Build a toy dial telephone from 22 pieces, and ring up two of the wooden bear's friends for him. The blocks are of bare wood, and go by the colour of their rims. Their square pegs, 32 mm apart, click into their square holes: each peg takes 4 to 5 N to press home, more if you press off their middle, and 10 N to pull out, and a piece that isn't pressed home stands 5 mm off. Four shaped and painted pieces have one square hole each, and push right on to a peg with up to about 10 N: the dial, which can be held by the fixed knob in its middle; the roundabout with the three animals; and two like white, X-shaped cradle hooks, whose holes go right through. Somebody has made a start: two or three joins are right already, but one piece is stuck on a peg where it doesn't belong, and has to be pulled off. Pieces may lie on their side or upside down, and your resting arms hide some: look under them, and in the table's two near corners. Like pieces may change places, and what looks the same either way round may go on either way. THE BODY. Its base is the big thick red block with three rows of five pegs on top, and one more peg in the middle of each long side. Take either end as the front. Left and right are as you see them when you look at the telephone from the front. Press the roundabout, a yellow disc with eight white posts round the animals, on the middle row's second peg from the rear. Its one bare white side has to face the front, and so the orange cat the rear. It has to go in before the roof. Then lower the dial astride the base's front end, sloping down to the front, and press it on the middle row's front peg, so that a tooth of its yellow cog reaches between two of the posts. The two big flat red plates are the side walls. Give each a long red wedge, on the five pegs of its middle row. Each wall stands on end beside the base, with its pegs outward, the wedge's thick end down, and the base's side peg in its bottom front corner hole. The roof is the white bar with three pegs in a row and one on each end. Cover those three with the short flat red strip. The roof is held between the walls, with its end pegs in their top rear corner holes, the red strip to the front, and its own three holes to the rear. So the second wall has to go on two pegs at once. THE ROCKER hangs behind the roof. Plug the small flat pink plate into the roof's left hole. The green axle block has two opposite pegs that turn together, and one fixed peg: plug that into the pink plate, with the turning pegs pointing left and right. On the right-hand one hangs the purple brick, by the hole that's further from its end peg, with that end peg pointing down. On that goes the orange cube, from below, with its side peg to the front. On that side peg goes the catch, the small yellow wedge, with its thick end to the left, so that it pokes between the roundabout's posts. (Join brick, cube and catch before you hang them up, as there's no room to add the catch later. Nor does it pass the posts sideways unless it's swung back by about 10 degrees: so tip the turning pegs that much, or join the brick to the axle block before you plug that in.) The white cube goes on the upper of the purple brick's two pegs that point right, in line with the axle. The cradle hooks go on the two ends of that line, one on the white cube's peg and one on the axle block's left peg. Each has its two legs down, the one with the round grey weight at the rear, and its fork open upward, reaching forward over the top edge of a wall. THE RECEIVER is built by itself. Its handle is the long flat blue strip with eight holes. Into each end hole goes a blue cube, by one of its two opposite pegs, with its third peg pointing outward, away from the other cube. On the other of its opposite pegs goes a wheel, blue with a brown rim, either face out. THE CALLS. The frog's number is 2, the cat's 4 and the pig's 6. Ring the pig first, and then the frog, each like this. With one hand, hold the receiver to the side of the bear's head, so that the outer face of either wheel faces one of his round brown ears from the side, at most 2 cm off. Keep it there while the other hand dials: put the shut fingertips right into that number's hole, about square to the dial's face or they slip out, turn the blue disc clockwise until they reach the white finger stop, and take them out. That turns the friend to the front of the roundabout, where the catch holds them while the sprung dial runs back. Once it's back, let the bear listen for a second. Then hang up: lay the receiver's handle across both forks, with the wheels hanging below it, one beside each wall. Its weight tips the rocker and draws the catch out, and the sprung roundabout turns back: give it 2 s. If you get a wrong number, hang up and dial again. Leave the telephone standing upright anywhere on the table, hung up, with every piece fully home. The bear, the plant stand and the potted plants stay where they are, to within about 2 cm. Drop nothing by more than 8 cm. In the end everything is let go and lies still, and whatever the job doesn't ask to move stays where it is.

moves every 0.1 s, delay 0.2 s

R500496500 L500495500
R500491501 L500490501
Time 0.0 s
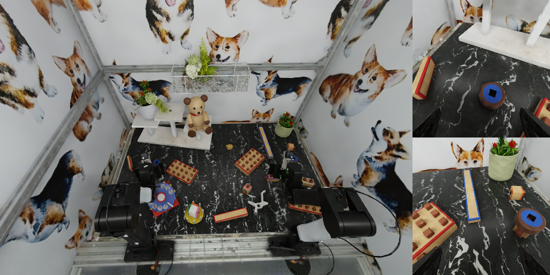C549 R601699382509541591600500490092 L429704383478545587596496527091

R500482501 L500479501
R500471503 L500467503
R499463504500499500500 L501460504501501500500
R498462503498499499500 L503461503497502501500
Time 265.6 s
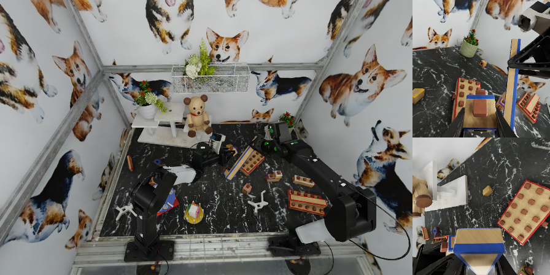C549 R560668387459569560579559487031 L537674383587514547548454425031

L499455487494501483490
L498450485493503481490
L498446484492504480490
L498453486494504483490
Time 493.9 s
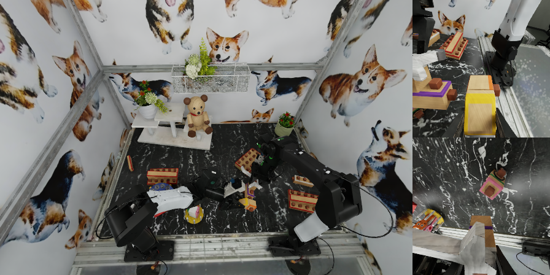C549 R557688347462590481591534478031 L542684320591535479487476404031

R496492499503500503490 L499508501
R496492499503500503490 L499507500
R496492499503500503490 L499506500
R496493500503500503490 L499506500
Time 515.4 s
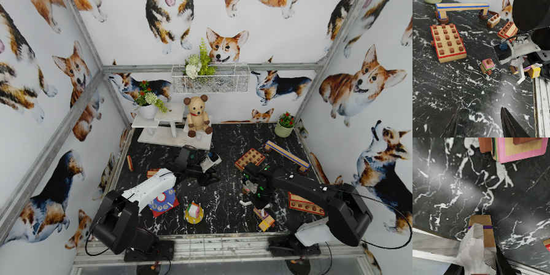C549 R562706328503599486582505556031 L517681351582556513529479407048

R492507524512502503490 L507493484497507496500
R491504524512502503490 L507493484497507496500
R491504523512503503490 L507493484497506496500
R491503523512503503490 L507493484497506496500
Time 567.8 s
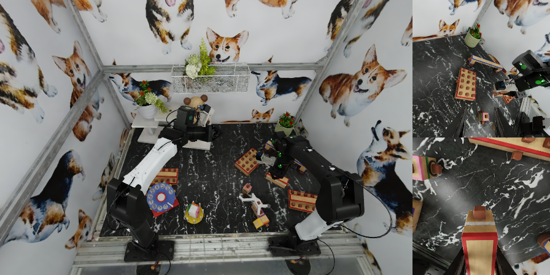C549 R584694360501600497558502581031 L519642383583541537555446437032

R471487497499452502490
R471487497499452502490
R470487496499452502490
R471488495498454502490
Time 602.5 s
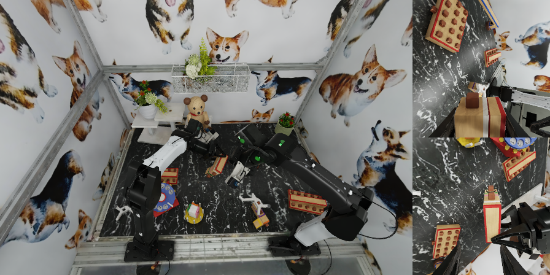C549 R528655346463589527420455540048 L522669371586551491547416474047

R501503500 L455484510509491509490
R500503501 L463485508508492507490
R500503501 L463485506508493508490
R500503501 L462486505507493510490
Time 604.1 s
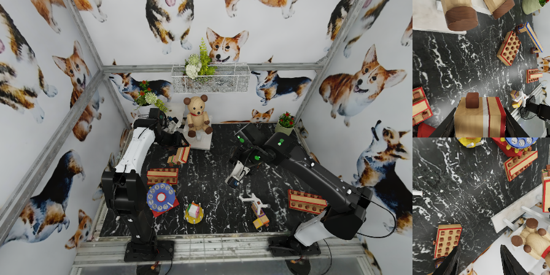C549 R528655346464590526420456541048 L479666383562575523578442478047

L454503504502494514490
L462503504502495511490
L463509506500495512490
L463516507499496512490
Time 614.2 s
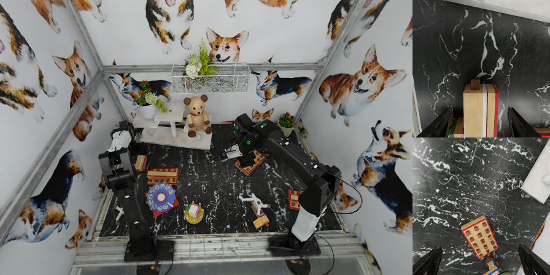C549 R536670369480596518467476591091 L409711403503597523600496502064

R516512521493526499500 L500481497502500502500
R516512522493526499500 L500481497502500502500
R518513521493527499500 L500481498502500502500
R519514519493527498500 L500481497502500502500
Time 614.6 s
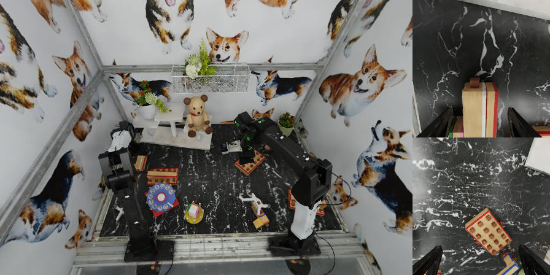C549 R540675376484598514488484598091 L409711403503597522600496502064

R520514518494527498500 L500481498502500502500
R520514518494527498500 L500481498502500502500
R521514518494527498500 L500480498502500502500
R521515518494527498500 L499481498502500502500
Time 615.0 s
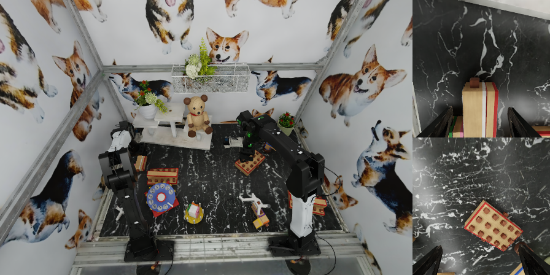C549 R545681383488599510513491599091 L409711403503597522600496502064

R522516516494527498500 L499480498502500503500
R522517515494527497500 L499480498503500503500
R523517514494527497500 L499481498503500503500
R523517514494527497500 L499481498503500503500
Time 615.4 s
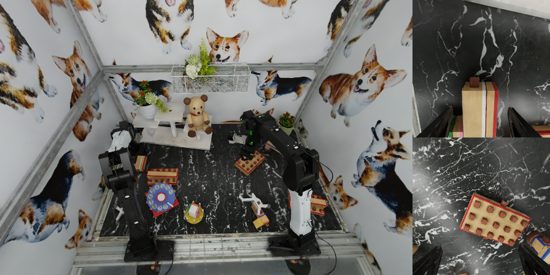C549 R553688390492600505541498591091 L409711403504597522600496502064

R522516512494525497500 L499481498502500502500
R520515510495523496500 L499482498502500502500
R515515507496518497500 L499482498502500502500
R512516505497514497500 L499482498502500502500
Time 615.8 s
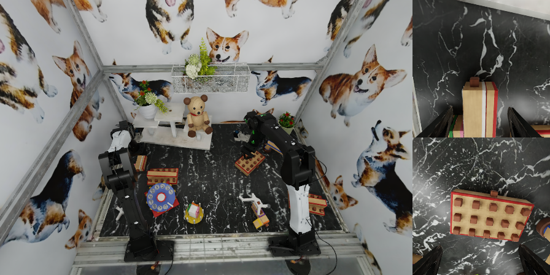C549 R561695395495600500562503578091 L409711403503597522600496502064

R507515503499509498500 L499482498502500502500
R504515502499506498500 L499482498502500502500
R503512501499503498500 L499483499502500502500
R502507502 L499487500502500502500
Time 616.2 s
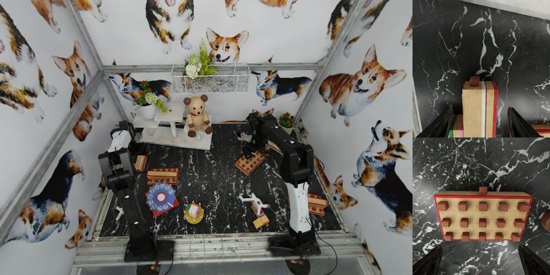C549 R564699397496600499571504570091 L409711402504597522600496502064

R502505501 L499493500
R502505500
R502505499
R502504499
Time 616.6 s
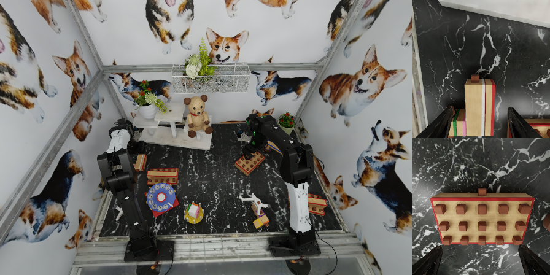C549 R564701397496600499572504569091 L409706403503597525600497502064

R502504499
R503504499
R503504499
R502504499
R502504499
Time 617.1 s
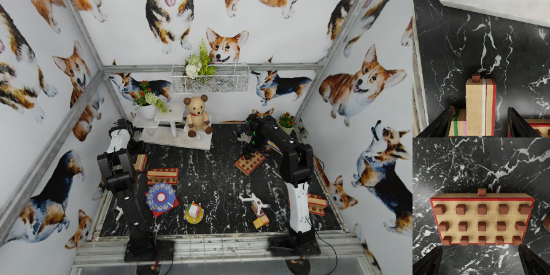C549 R564701397496600499572504569091 L409706403502597525600497502064

R503504499
R503504499
R502504499
R502504499
R502504499
R503504499
R502504499
R502504499
R502504499
R502504499
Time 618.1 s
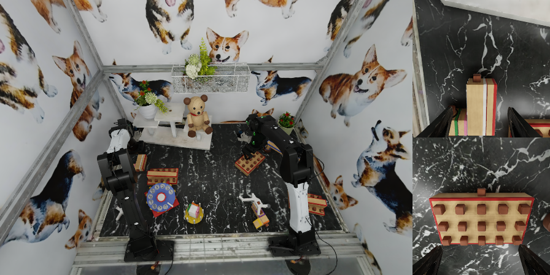C549 R564701398496600499573504569091 L409706402502597524600498502064

R502503499
R501503499
hold
hold
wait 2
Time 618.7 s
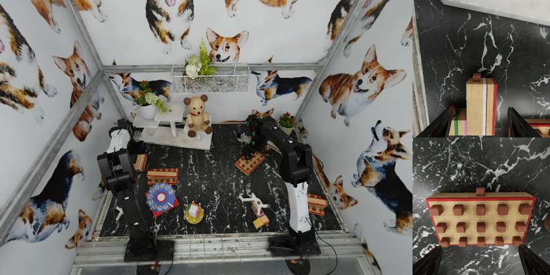C549 R564702398497600498573503568091 L409706402502597524600498502064

R500506500
R500512500
R500518500
R500520501
R499515503
R499512504
R500510504
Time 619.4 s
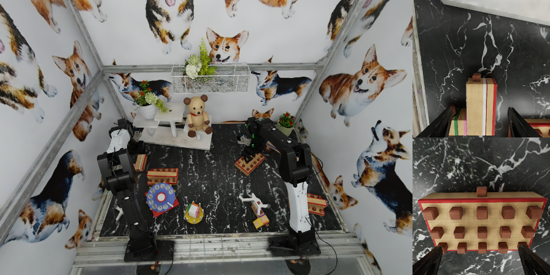C549 R565707397498600496573504568091 L409706402502597524600498502064

R500510503
R500509503
R500509503
R501509501
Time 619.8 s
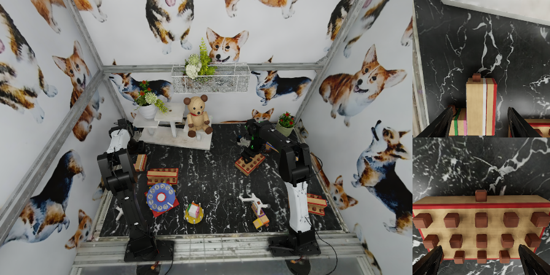C549 R565710397498600497573504568091 L409706402502597524600498502064

R501508500
R501505500
R501501502
R501500502
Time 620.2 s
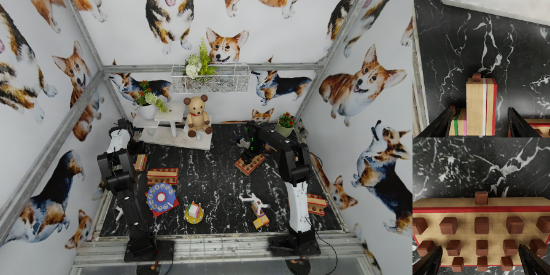C549 R565712397498600497573504568091 L409706402502597524600498502064

hold
R501500501501500501460
R501500501501500501460
R500499501501500501460
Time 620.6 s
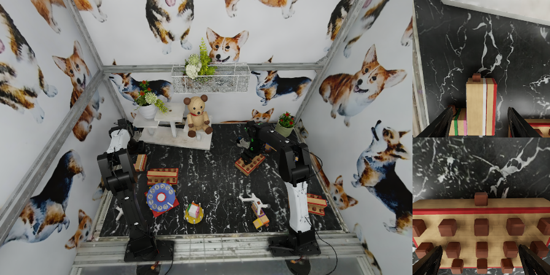C549 R565713397498600497573504568091 L409706402502597524600498502064

R501499501501500501460
R501499501501500501460
hold
hold
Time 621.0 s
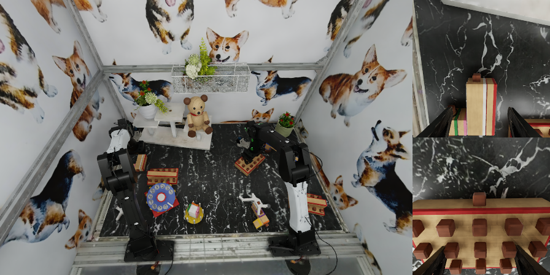C549 R565713397498600497573504568078 L409706402502597524600498502064

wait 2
R500493501
R500487501
R500474501
R500461501
R487456497501495501490
R474458492502490501490
R473469487501489501490
R465477480500485500490
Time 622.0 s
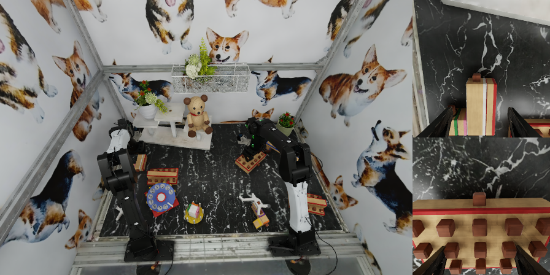C549 R565706397498600497573504568078 L409706402502597524600498502064

R461478479501482501490
R463478481503483501490
R462479479504482502490
R462479476504481502490
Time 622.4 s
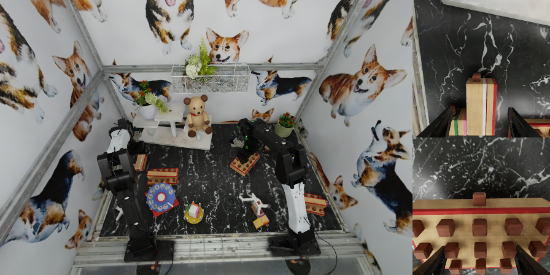C549 R554705392499600494564505577078 L409706402502597524600498502064

R466478478504482502490
R465476479505482503490
R464476477506481503490
R468477477506483503490
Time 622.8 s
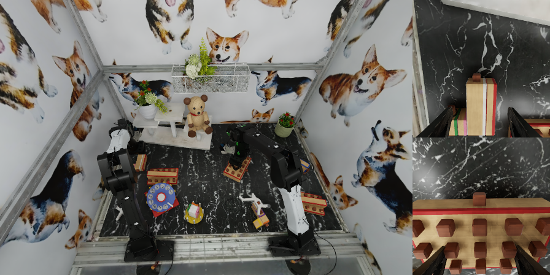C549 R543706384501600492549507587078 L409706402502597524600498502064

R467477475506481503490
R467478474506481504490
R471478477505482504490
R470478474505482504490
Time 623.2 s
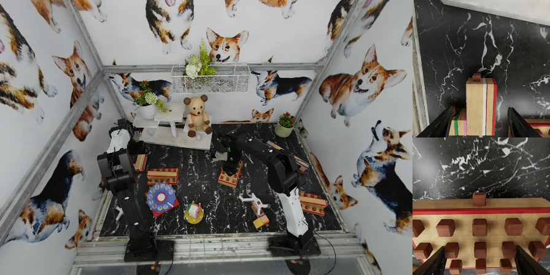C549 R534706376502600492536507593078 L409706402502597524600498502064

R469479472505481504490
R475479475505484504490
R475480474505483504490
R478481477505485504490
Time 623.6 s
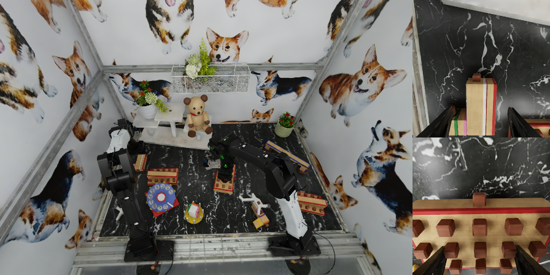C549 R525707367504600492520507598078 L409706402502597524600498502064

R482481482505487504490
R485486486504489504490
R488489490504491505490
R490491492504492505490
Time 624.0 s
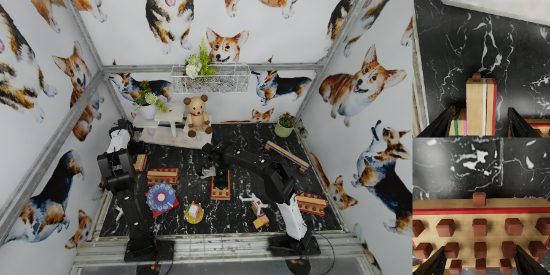C549 R519707358505600493506507600078 L409706402502597524600498502064

R491488495504494505490
R491486498505495505490
R491486500505496506490
R493488500505497505490
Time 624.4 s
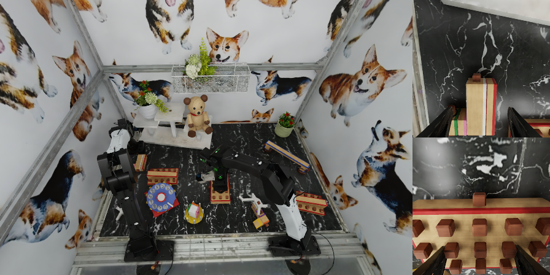C549 R517711355506600493500508600078 L409706402502597524600498502064

R493490500504497505490
R493490500504497504490
R493492500503497504490
R493494500503497504490
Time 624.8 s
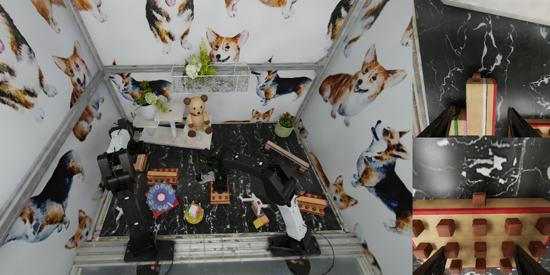C549 R517712355504600494499506600078 L409706402502597524600498502064

R493494500503497503490
R493494500503497503490
R493493500503497503490
R494493499502497503490
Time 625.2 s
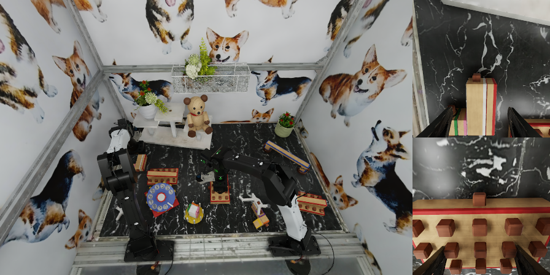C549 R517712355504600495499505600078 L409706402502597524600498502064

R494493499502497503490
R494493499502497503490
R494493499502497503490
R494493499502497503490
R494493499502497503490
R494493499502497503490
R494493499501498502490
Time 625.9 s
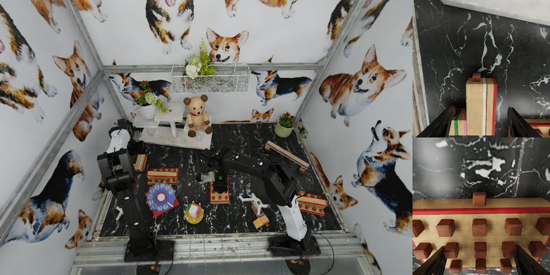C549 R517712355503600495499505600078 L409706402502597524600498502064

R496492499
R497492499
R498492499
R498492499
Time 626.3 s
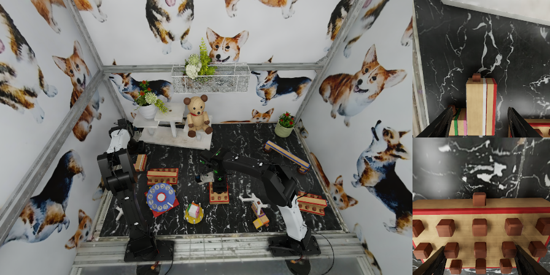C549 R516712355503600497497504600078 L409706402502597524600498502064

R498492499
R498492499
R498492499
R498492500
R499492500
R499492501
R499492501
R499492501
R499492501
R499492501
R498493501
R498494502
R498495501
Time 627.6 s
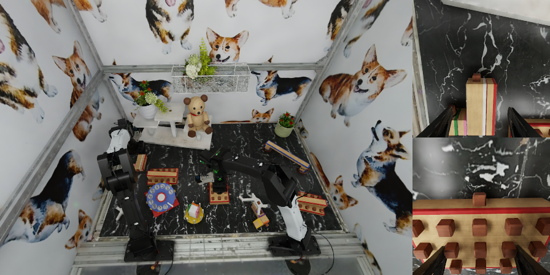C549 R516712354503600496496504600078 L409706402502597524600498502064

R499497501
R499500501
R499505502
R499508502
R499508501
R500507501
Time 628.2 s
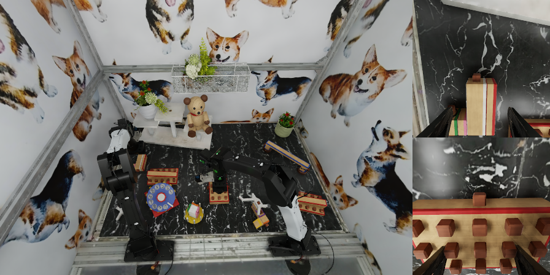C549 R515711354502600496496504600078 L409706402502597524600498502064

R501507500
R502507499
R502507499
R502508499
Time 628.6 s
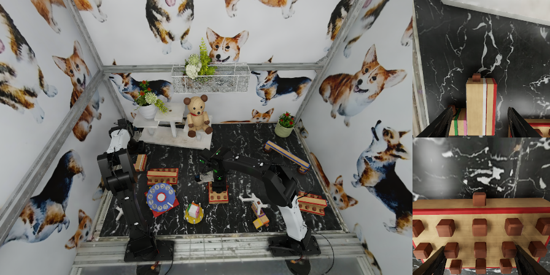C549 R515711355501600497496503600078 L409706402502597524600498502064

R502508499
R502507499
R502507499
R502507499
R502508499
R502507499
R502508499
R502507499
R502507499
R502507499
R502508499
R502507499
R502507499
R502507499
R502506499
R502506499
R502506499
R502506499
R502506499
R502506499
R502504500
R501503500
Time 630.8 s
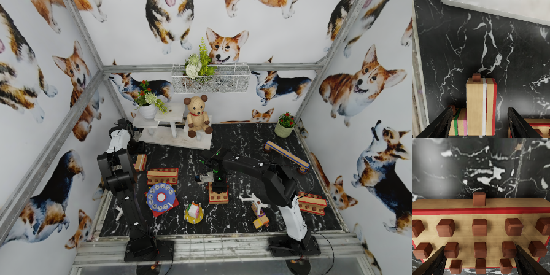C549 R515712355501600497496503600078 L409706402502597524600498502064

R500502500
R501502500
R501502500500501500515
R501502500500500500515
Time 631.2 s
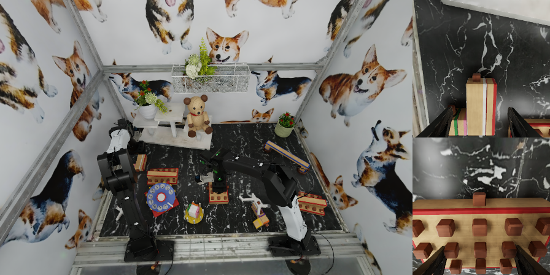C549 R515712355501600497496503600078 L409706402502597524600498502064

R501502500500500500514
R501502500
R502502499
R502503499
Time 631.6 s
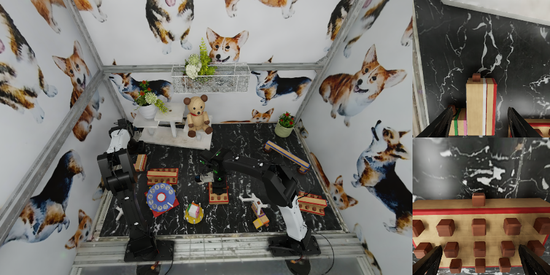C549 R515712355501600497496503600091 L409706402502597524600498502064

R502503499
R502503499
R502496499
R502489499
R500476498500501499500
R496464497500502500500
R483456488502506503481
R474454475503510505481
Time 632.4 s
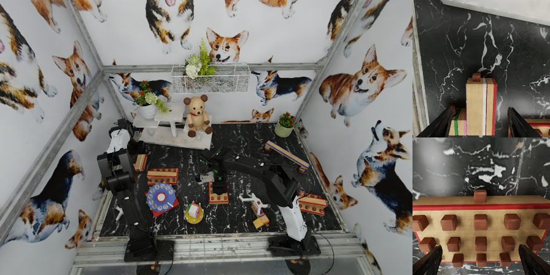C549 R515709355501600497496503600091 L409706402502597524600498502064

R467459460503515507475
R463464454503519508485
R463473451502523511492
R462480451501525513500
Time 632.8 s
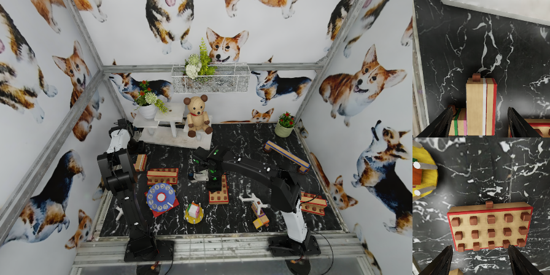C549 R507697349495600501500499600067 L409706402502597524600498502064

R465490455500525513500
R469499459499524513500
R475510471498521510500
R479515481499518508500
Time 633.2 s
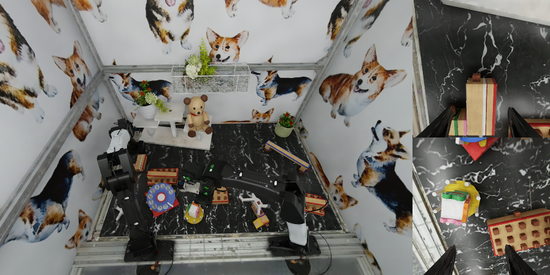C549 R495688329483598504519499598059 L409706402502597524600498502064

R482514494500513507500
R486513502501509505500
R489509506501506504500
R492506506501504503500
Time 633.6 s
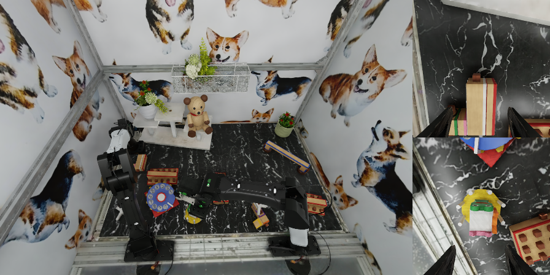C549 R491692321478597504531503595059 L409706402502597524600498502064

R494506505501503501500
R496506504501503500500
R496506504
R497506504
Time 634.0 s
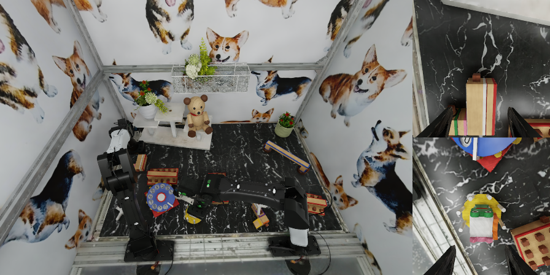C549 R489693321475597504533504594059 L409706402502597524600498502064

R497506505
R497506504
R497506504
R496506504
R497506504
R497506504
R497506504
R497506504
R497506504
R497506504
R498506504
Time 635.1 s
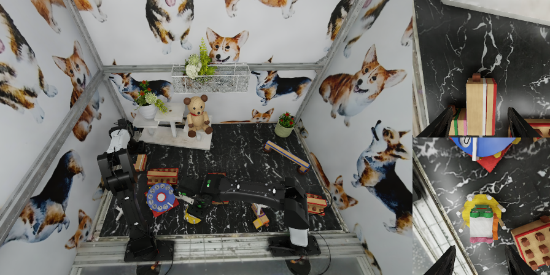C549 R489693321475597505534504594059 L409706402502597524600498502064

R499506503
R499506502
R499506502
R499506502
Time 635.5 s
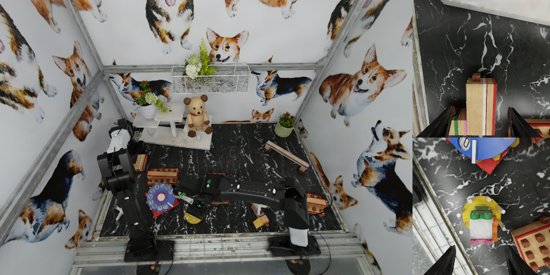C549 R488692322474596505535504594059 L409706402502597524600498502064

R499506502
R499506501
R499506501
R499505501
R499503501
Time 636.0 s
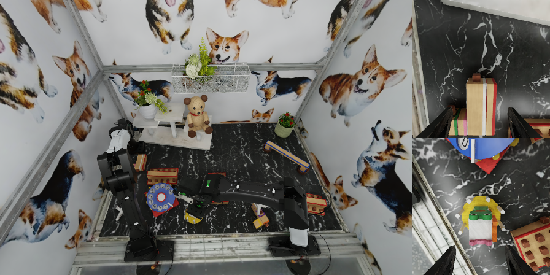C549 R488693322475597505535504594059 L409706402502597524600498502064

R500503501
R497509502501500500500
R495514503
R494520504
R495523504
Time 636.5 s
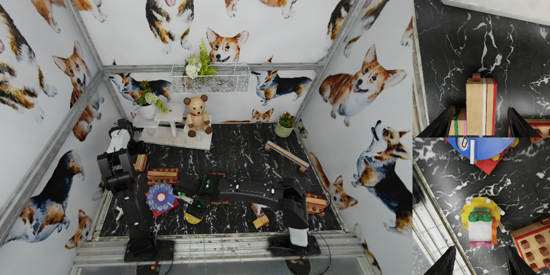C549 R488693322475597506535504594059 L409706402502597524600498502064

R497519503
R497515502
R497512503
R498513503
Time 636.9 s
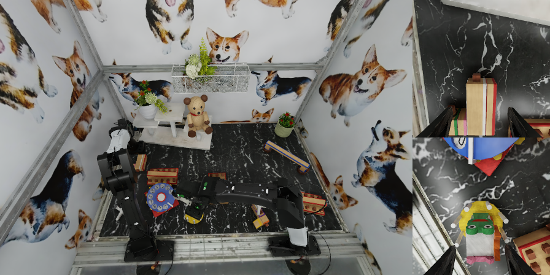C549 R487699323475597506535504594059 L409706402502597524600498502064

R499515503
R500515503
R500513502
R502511502
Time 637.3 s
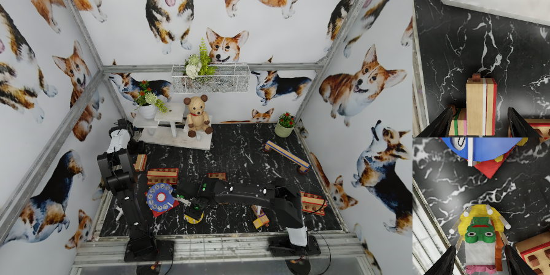C549 R485701323474596506535504594059 L409706402502597524600498502064

R502509502
R502507502
R502506502
R502506502
